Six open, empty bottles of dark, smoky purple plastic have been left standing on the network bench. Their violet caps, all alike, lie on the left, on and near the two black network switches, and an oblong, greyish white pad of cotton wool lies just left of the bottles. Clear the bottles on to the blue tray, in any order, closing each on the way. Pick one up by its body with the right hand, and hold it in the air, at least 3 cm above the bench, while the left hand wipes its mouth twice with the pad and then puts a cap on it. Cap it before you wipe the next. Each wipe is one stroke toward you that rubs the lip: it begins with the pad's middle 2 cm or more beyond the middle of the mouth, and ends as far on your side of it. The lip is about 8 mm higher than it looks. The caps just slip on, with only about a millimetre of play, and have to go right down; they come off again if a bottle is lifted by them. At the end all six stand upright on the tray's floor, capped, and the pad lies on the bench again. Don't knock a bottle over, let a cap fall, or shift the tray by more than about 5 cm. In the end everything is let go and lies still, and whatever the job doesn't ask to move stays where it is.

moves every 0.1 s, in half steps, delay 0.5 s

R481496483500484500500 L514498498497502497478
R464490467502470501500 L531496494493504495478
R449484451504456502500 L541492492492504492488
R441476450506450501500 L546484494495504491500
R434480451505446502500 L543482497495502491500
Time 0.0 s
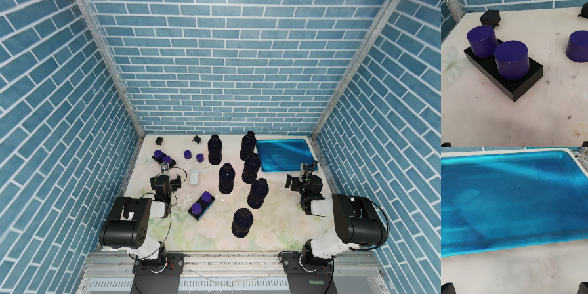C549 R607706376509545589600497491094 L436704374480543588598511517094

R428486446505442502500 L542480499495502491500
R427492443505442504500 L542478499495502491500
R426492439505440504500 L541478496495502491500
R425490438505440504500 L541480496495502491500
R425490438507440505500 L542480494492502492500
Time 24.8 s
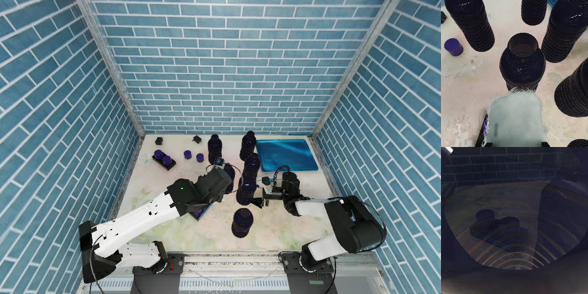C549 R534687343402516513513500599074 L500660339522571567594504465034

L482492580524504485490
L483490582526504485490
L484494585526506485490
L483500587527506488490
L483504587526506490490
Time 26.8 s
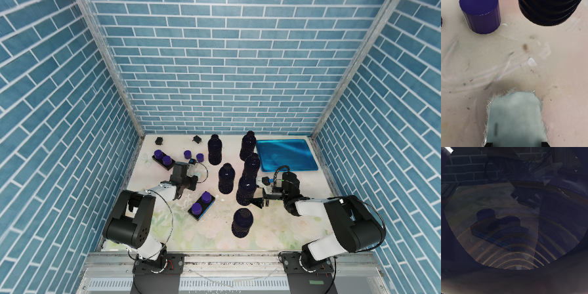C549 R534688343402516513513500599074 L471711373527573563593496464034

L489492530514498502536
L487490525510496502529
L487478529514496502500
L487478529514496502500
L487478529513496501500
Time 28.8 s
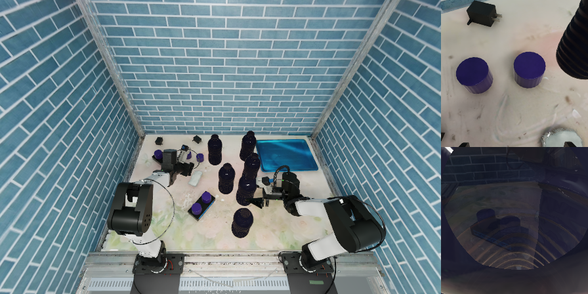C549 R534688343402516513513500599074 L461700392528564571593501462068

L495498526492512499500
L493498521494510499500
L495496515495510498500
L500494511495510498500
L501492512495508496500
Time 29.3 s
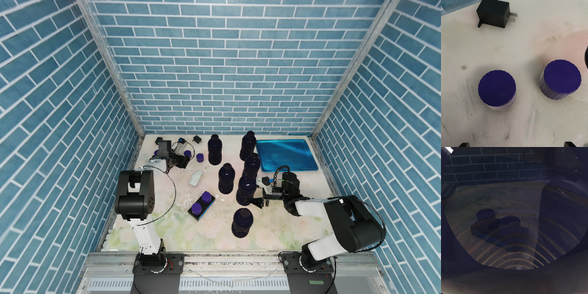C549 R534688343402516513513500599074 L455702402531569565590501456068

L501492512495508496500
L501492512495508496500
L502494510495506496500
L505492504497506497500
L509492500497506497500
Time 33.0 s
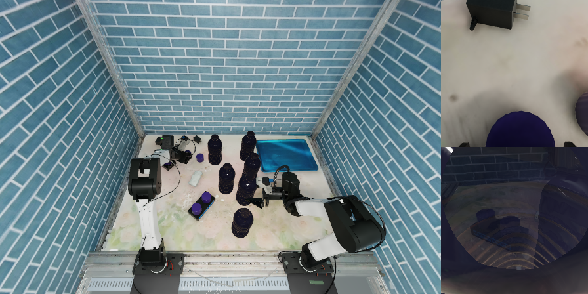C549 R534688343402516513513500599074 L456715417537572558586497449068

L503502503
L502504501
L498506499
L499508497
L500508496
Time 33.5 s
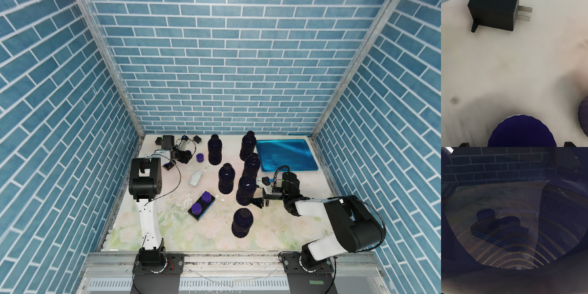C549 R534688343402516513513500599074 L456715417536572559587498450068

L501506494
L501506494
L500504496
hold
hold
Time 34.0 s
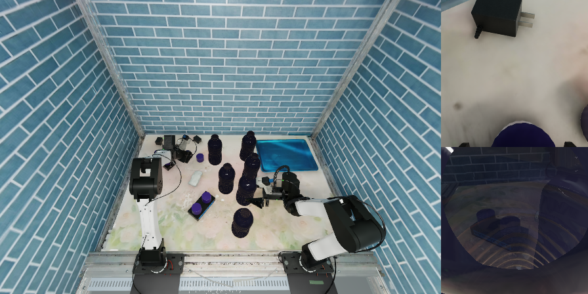C549 R534688343402516513513500599074 L456715418534571561587500451068

hold
L500498500500502500460
L500498500500502500460
L500498500499500497460
L500498500499500497460
L500498500498500499460
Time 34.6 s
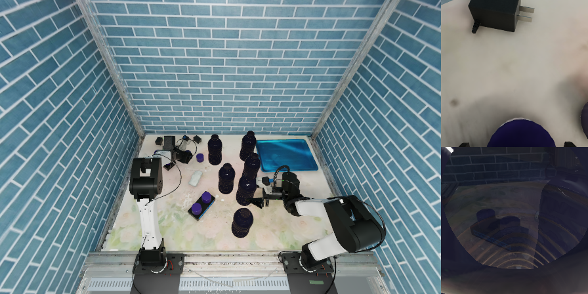C549 R534688343402516513513500599074 L456716418534572560587499451068

L500498500500502500460
L500476500
L500454500
L510418493
L516382489505504498490
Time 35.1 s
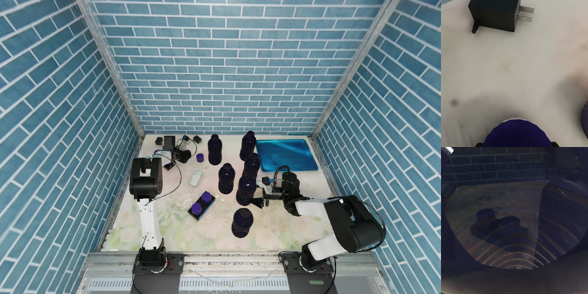C549 R534688343402516513513500599074 L456716418535572560587499451046

L528350471511506496490
L545328457515508496490
L542364464515508496490
L550388446509508495490
L551414429502508495490
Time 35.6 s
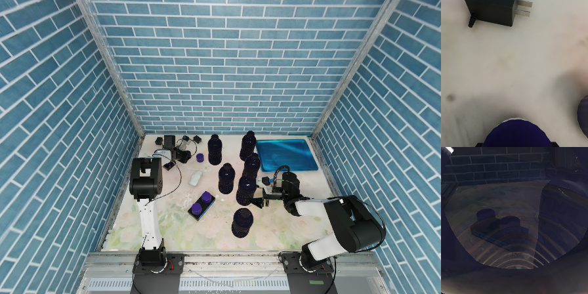C549 R534688343402516513513500599074 L456715416535574557587497451046

L559414410501510494490
L567390407507512494490
L567376407512512492490
L568382406510512491490
L566398400508512492490
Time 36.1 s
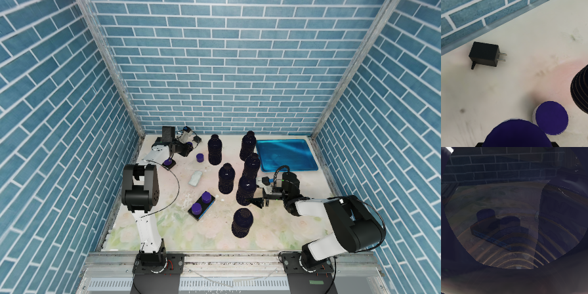C549 R534688343402516513513500599074 L463692411538569562585500447046

L564408399506512492490
L561416398506512492490
L558416399506510492490
L549426410505508493490
L541436422504506495490
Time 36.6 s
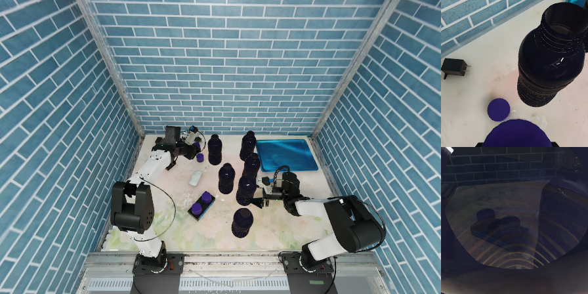C549 R534688343402516513513500599074 L476673394546565561580500440046

L533448431504504495490
L529450434504502495490
L529448434506502496490
L530446432506502496490
L531446435507502494490
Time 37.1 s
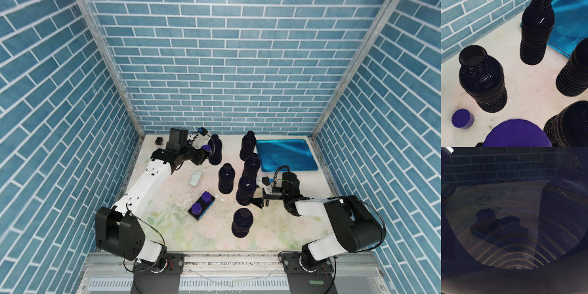C549 R534688343402516513513500599074 L491657376556559558573499431046

L531446435507502494490
L530442437509500495490
L530440437510500493490
L533442440511500494490
L536442444512498492490
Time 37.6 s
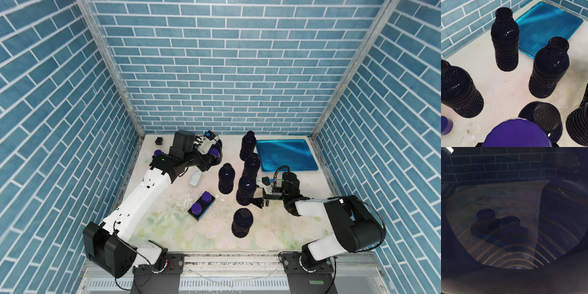C549 R534688343402516513513500599074 L500649363562556555568498426046

L538456453512494492490
L534466467510492493490
L527472479510488493490
L513474495510488491490
L511476500510488491490
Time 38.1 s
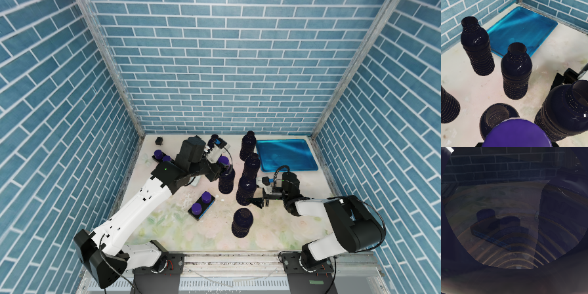C549 R534688343402516513513500599074 L510644350566555551562498422046

L512480503510490491490
L514484498510492493490
L514486498510494493490
L513486501508492492490
L512488503507492494490
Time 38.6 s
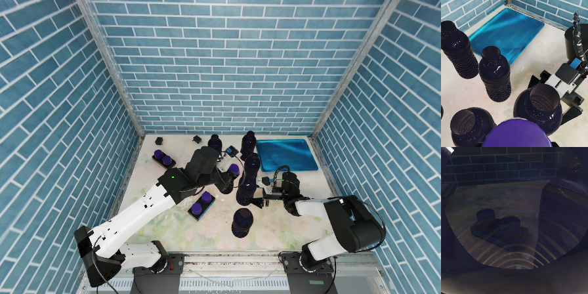C549 R534688343402516513513500599074 L518643342567554551561498421046

L514488502507494494490
L514488504507494494490
L508486506507494494490
L503484508508494492490
L500482509508494492490
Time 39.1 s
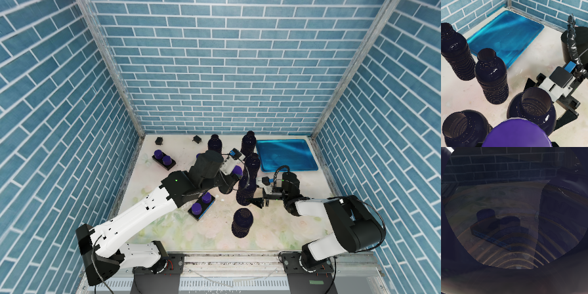C549 R534688343402516513513500599074 L521643340567553552562499422046

L501482507507494494490
L501482507507494494490
L500484504507496494490
L500486504506498496490
L497490501
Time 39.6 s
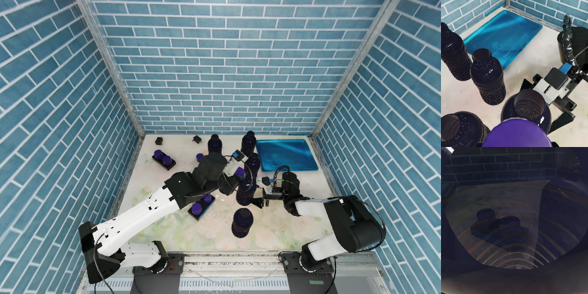C549 R534688343402516513513500599074 L523644339567554552562498422046

L496492498
L497494497
L497494497
L499496497
hold
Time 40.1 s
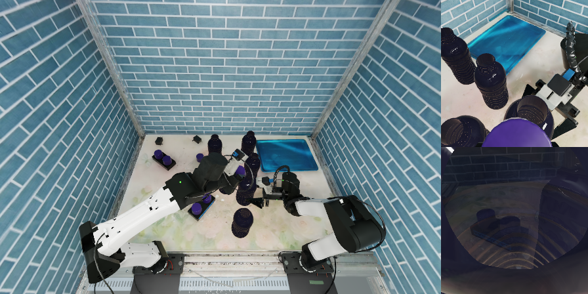C549 R534688343402516513513500599074 L523643340566551555564499423046

hold
hold
L517512501
L534524502
L544534509
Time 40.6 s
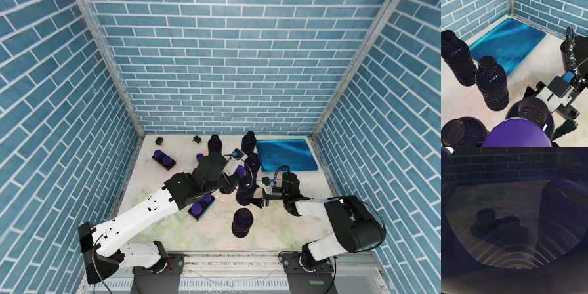C549 R534688343402516513513500599074 L523642340567550555564499423046

L546544516
L536542518
L529532513
L524522511
L519520511
L517522512
L517524512
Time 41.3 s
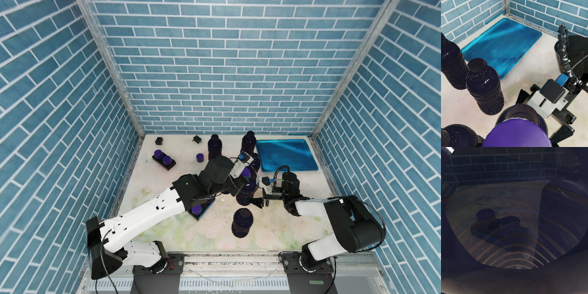C549 R534688343402516513513500599074 L529646340567550554563500422046

L517522512
L518520513
L518518514
L518516514
L516512514
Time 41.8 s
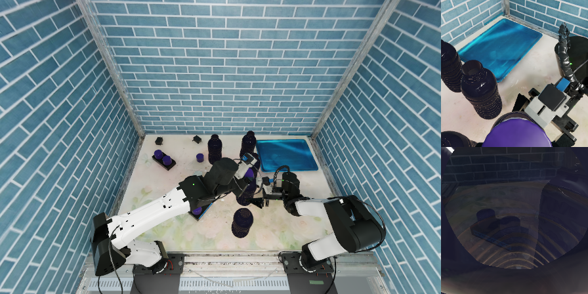C549 R534688343402516513513500599074 L532648341568549555563500422046

L518512514
L516512514493498506490
L515514511489498510490
L511514509485500515490
L507514505482500516490
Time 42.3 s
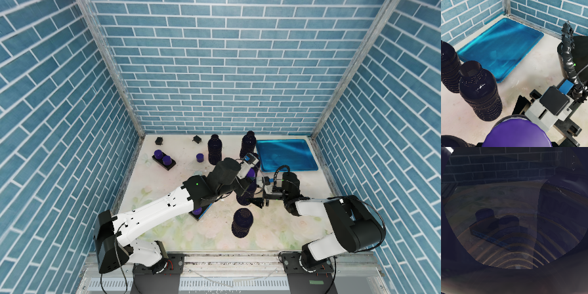C549 R534688343402516514514501599074 L533650342567549556564501423046

R497498497 L505516504481500518490
R497498497 L505516502482500516490
R497498497 L506516501482500516490
R497498497 L504518500481500518490
L503518499479500517490
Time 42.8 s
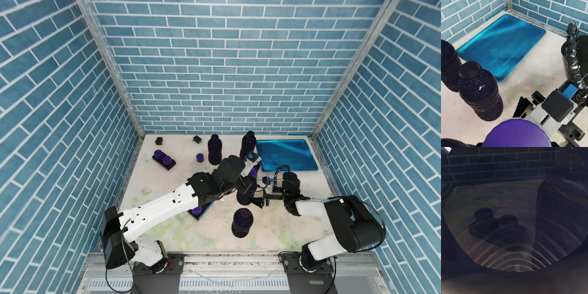C549 R535688343402516514514501599074 L535650344564553555564501424046

L501518498480500515490
L499520497483502514490
L498520495484502512490
L500524496487502510490
L499528497489500506490
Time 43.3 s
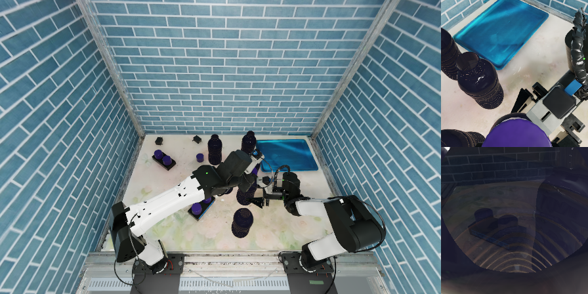C549 R535688343402516514514501599074 L536651344558563551565502424046

L499532497491500505490
R503498503 L499536497491500505490
L499540497491500505490
L500534500492500503490
R503498503 L500528500492500503490
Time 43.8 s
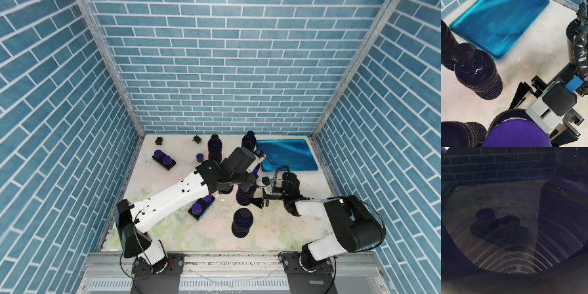C549 R534688343402516513514501599074 L536651344555569548564502423046

R503498503 L500524500493500501490
L500522500493500501490
L500520500493500501490
L500516500495500502490
L500514500
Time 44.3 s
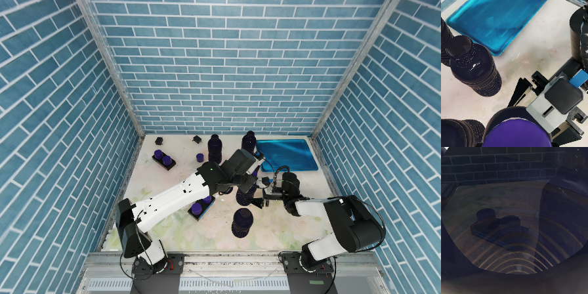C549 R534688343402516513513500599074 L536655343554570546564502423046

L500516500
L499514502
L499514502
L499510502
L499510502
L499508502
L499508502
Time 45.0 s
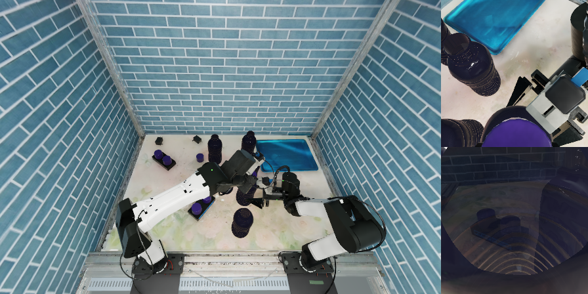C549 R534688343402516513513500599074 L536656343554571546564501423046

L499508502
L500506500
L500504500
hold
hold
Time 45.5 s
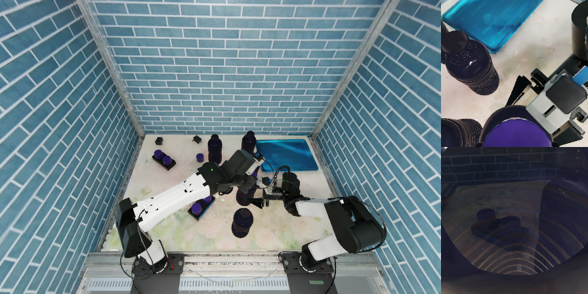C549 R534688342402516513513500599074 L536657343554571545564500423046

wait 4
L498494499499500502514
L498484499499500502513
L493470495499500502512
L487448490
R500506496 L482430486503500493500
R500508496 L477430483503500493500
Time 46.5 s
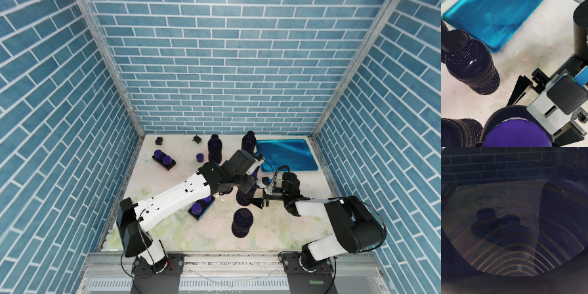C549 R534688343402516513513501599074 L536657343554571545564500423046

R518508504496506500490 L464436477503498493515
R537508510496512500490 L454438471506498492515
R562508519496520500490 L440442473507496490508
R576510521496526500490 L432452476507496490500
R581504520497528501490 L430476486506494492500
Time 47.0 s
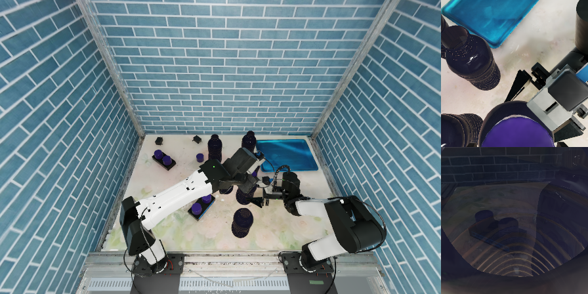C549 R534687343402515514514499599074 L535656343551574543564500423057

R581504520497526501490 L431494498505492493500
R579504524497526501490 L437502505505492493500
R576506525497526501490 L447496511509492491500
R573508528496524500490 L454490515510494487500
R571506532496524500490 L457490518513494486500
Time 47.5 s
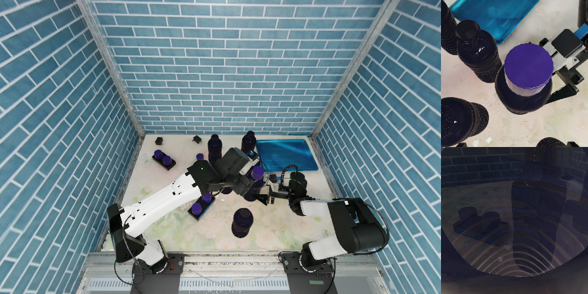C549 R544687348405515526526500597074 L527651339552573544565500424072

R568506539496524500490 L459492519514496484500
R566504549496526500490 L462494521514496484500
R564504559496526500490 L464494521513496486500
R566500564498528499490 L468492523515496487500
R567498571498530499490 L468494523515496487500
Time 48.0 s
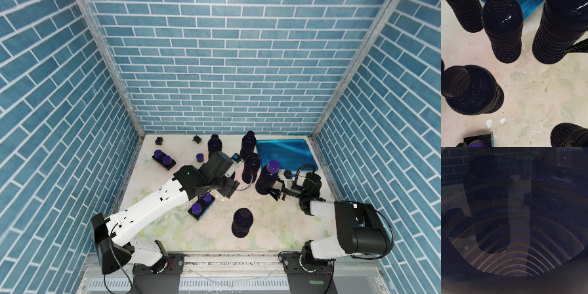C549 R561687356412515545545499589074 L514659341546576547571500430072

R568498574498530499490 L468496523515496487500
R567498576498532499490 L468496523516496488500
R567498576498532499490 L472496525516496488500
R567498576498534499490 L472496525516496488500
R569498577498534499490 L471496526516496488500
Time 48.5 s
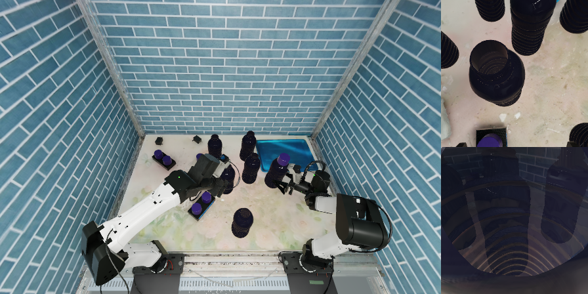C549 R574687366420515558559501581074 L505666345543575550576500435072

R571498577498534499490 L471498526516496488500
R573498578498534499490 L471496526518496488500
R572498580500534500490 L473496527518496488500
R572498580500534500490 L473496527518498488500
R573500578500536500490 L473496527518498488500
